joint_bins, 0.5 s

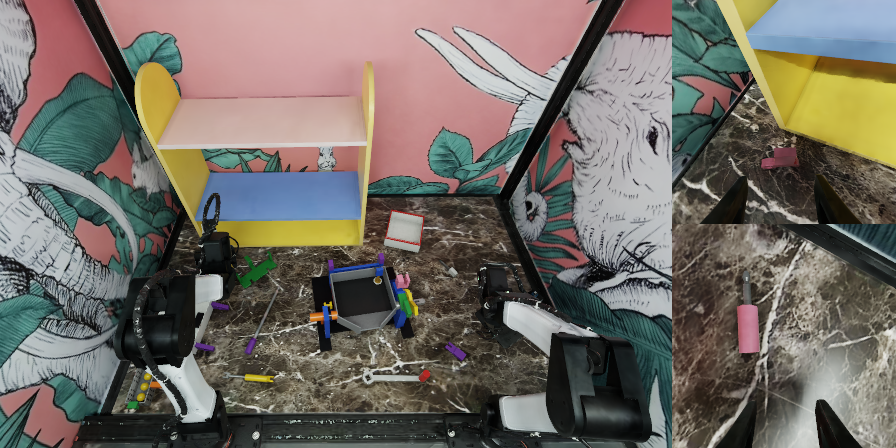R joints -4 80 35 -32 27 56, 230 -398 31, 15 -48 -87, -89 -44 9, 40. L joints 3 103 46 24 -27 -2, 448 399 83, 73 48 -49, 44 -88 -21, 46. Camera -112 36 878, 64 0 -77, -1 -100 0

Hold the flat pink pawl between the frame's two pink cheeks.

128 128 128 130 128 128 113 128 128 128 128 128 128 125
